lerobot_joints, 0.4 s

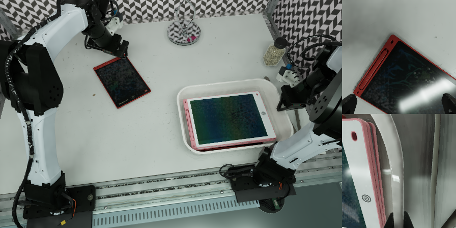R joints -38 90 57 -63 -10 -38, 199 -421 62, 2 21 -98, 0 -98 -21, 7. L joints -19 131 118 -59 2 10, 488 129 94, 26 -14 -95, -49 -87 -1, 92. Camera -109 -5 704, 46 -6 -89, -13 -99 0
{"right_j1.pos": -38.3, "right_j2.pos": 89.6, "right_j3.pos": 56.8, "right_j4.pos": -63.2, "right_j5.pos": -10.2, "right_j6.pos": -38.4, "right_grip.pos": 8, "left_j1.pos": -19.0, "left_j2.pos": 130.6, "left_j3.pos": 117.7, "left_j4.pos": -58.7, "left_j5.pos": 2.1, "left_j6.pos": 9.9, "left_grip.pos": 100}

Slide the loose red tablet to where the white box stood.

{"right_j1.pos": -39.0, "right_j2.pos": 90.6, "right_j3.pos": 55.1, "right_j4.pos": -64.8, "right_j5.pos": -9.2, "right_j6.pos": -38.9, "right_grip.pos": 0, "left_j1.pos": -19.8, "left_j2.pos": 145.0, "left_j3.pos": 132.6, "left_j4.pos": -59.8, "left_j5.pos": 2.0, "left_j6.pos": 9.3, "left_grip.pos": 100}
